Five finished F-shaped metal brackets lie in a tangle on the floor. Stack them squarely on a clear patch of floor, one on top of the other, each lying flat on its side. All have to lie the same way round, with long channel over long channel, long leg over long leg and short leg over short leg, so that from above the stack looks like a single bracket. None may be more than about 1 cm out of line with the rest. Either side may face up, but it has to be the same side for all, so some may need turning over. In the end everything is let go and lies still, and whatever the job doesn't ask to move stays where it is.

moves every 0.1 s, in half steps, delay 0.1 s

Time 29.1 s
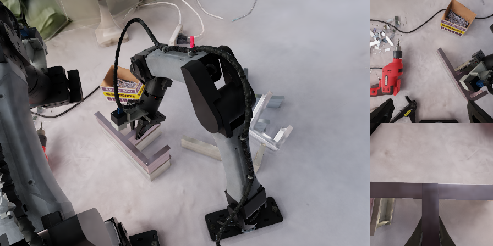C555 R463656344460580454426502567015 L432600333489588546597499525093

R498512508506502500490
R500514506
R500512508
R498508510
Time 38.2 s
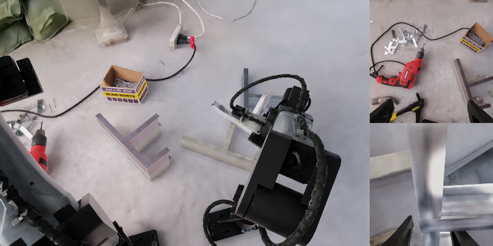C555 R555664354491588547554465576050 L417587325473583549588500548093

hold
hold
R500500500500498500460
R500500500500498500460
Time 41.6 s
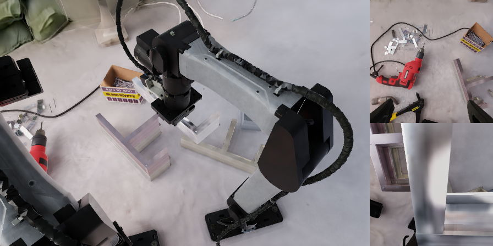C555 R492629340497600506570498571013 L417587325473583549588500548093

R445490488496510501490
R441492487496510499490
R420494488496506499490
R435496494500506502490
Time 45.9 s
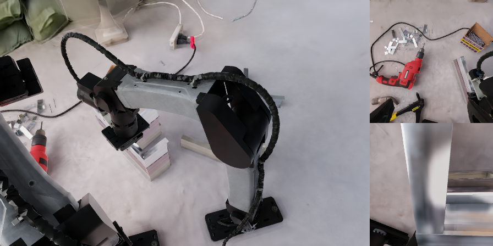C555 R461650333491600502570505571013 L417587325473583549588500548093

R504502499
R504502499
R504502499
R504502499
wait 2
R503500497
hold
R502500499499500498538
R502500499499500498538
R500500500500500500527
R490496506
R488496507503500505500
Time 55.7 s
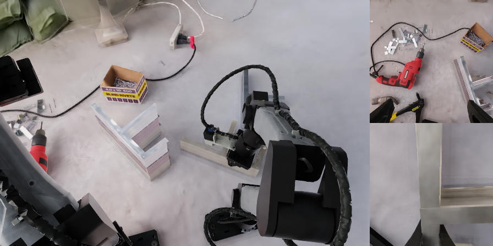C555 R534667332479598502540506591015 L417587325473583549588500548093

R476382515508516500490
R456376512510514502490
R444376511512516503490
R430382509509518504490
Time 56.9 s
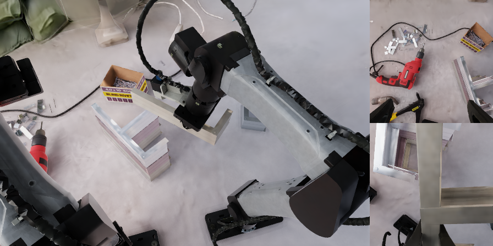C555 R500625335478597513551500586015 L417587325473583549588500548093

R421458509501534502490
R419462513503534503490
R418468515505532503490
R417474512505530503490
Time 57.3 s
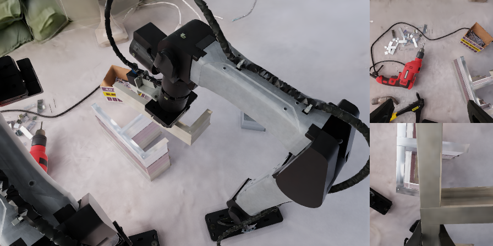C555 R486621334481597512560502580015 L417587325473583549588500548093

R435476515507526506490
R433484514507522506490
R428490515509520506490
R416494514509516506490
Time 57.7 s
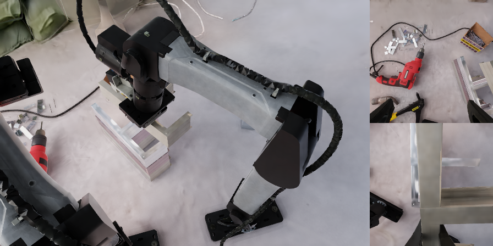C555 R475621333483598512566502575015 L417587325473583549588500548093

R428494515508514508490
R444502519510512509490
R456506520510510509490
R458508518510508509490
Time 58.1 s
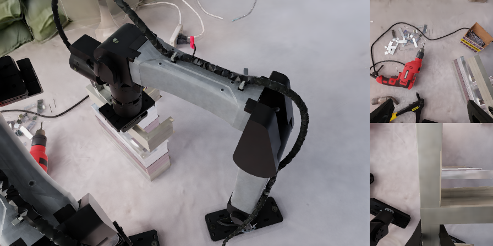C555 R466624332485598511568502573015 L417587325473583549588500548093

R461512517511506507490
R469506517511506507490
R481508518509506504490
R492508517507506504490
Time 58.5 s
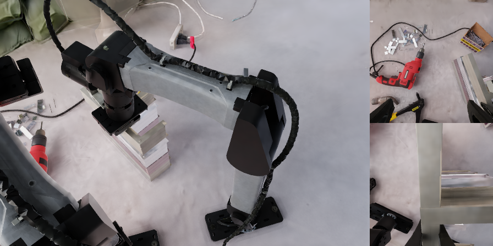C555 R461627332484598512569502573015 L417587325473583549588500548093

R496512516506506501490
R498512516506506501490
R496508516508506502490
R496510516508504502490
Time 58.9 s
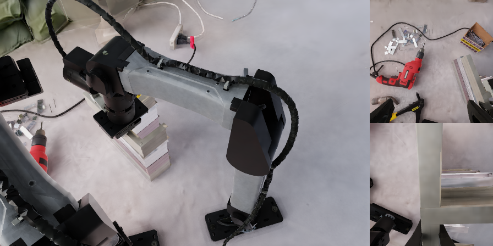C555 R462630332486598511569502572015 L417587325473583549588500548093

R496504517507504504490
R494498517509504504490
R491492518509504506490
R491490518509504506490
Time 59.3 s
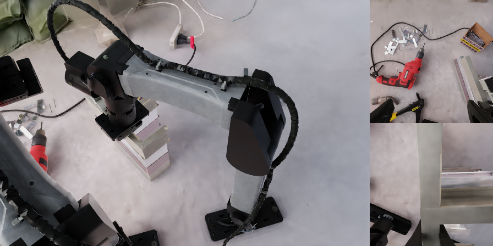C555 R463632331487599510569501572015 L417587325473583549588500548093

R492490517509504506490
R494490517509504506490
R494492515507504504490
R497492512505504503490
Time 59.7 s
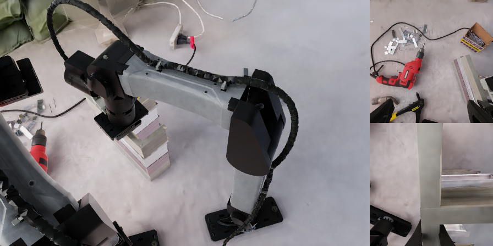C555 R462631332486598512569501572014 L417587325473583549588500548093

R500492508
R499494504
R500494502
R500494500
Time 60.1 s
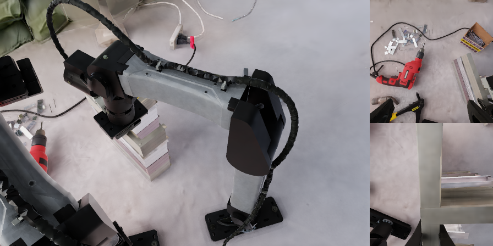C555 R461631333486598514570500571014 L417587325473583549588500548093

R500494500
R500494500
R500494500
R500494500
R500494498
R500494498
R500496500
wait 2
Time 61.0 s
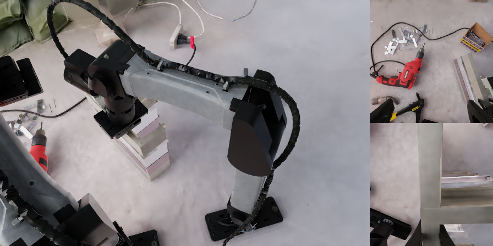C555 R461631333485598514570500571014 L417587325473583549588500548093

hold
R496508501499500504490
R493514504
R493514504499500506490
R498522501
R500528498
R501526496
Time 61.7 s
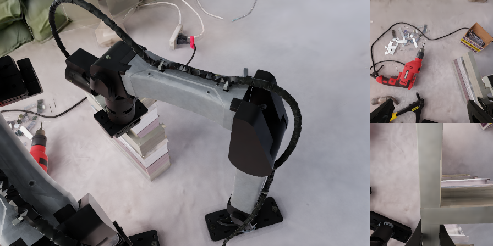C555 R461631334483597515571501571014 L417587325473583549588500548093

R501524494
R503524495496498499490
R503520495
R501516494
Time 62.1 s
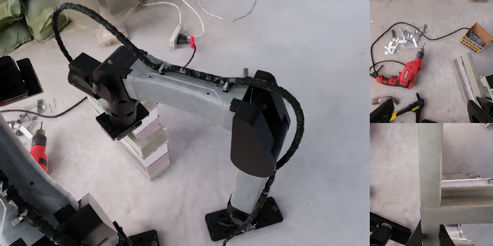C555 R461634334483597515571501571014 L417587325473583549588500548093

R501514496
R501514494
R501514494
R501514494
R501512496
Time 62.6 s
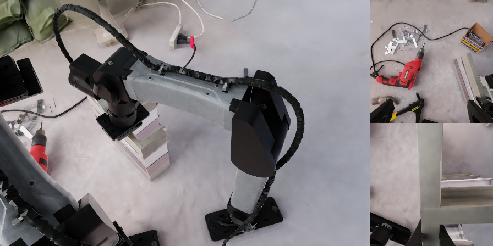C555 R461634334484598514571501571014 L417587325473583549588500548093

R500506498
hold
hold
hold
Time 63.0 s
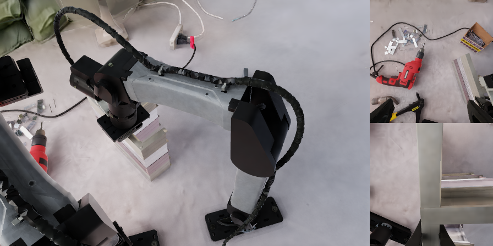C555 R461635334483598513571502571014 L417587325473583549588500548093

R502502500500500498536
R502502500500500498536
R502502500500500498527
hold
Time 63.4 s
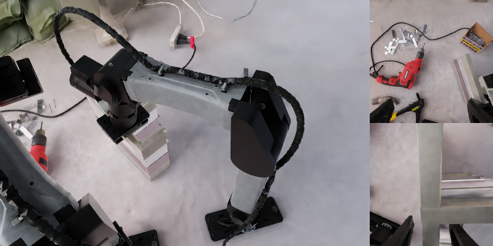C555 R461635334483598513570502571049 L417587325473583549588500548093

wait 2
R517478488498496493500
R532452477495490488500
R553430495496490493500
R566416518499492498500
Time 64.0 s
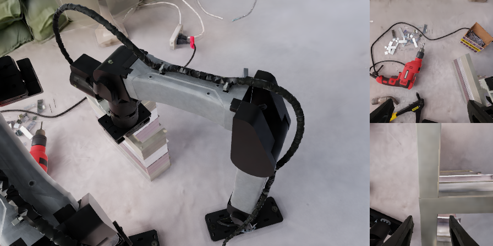C555 R463632333486598512569501573049 L417587325473583549588500548093

R583440533497502497500
R586466534495508495500
R583488529491510494500
R556498514491504494500
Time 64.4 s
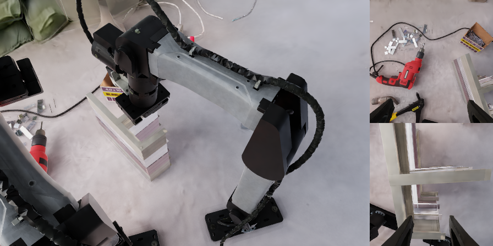C555 R475623340486598515572500570049 L417587325473583549588500548093

R556506514491508496500
R561512519491514496500
R574512527491520496500
R555508520493516496500
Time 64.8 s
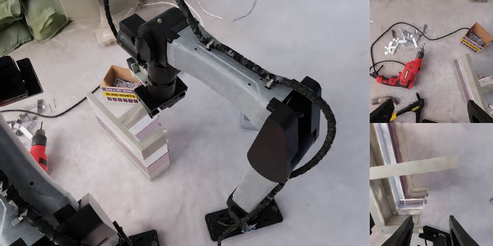C555 R485623345489599513577500563049 L417587325473583549588500548093

R551510519492514498500
R554516522492516498500
R569520530494524499500
R552514523496518499500
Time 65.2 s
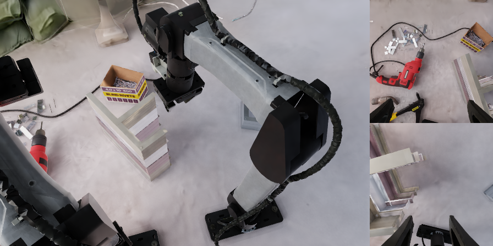C555 R496625350492599512584500554049 L417587325473583549588500548093

R548514524500516500500
R550518531500518502500
R563524538500524502500
R550518533501520502500
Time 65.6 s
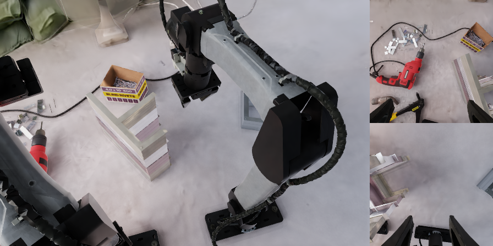C555 R504627354494599512590500545049 L417587325473583549588500548093

R543520533503518503500
R547522536505518503500
R559526544505524503500
R549520537505520503500
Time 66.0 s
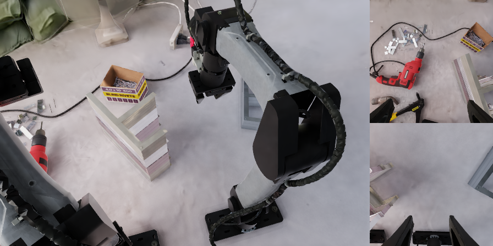C555 R516631361496599514595500530049 L417587325473583549588500548093

R546522538508520502500
R550528539508522502500
R561534544508526502500
R548528539508522502500
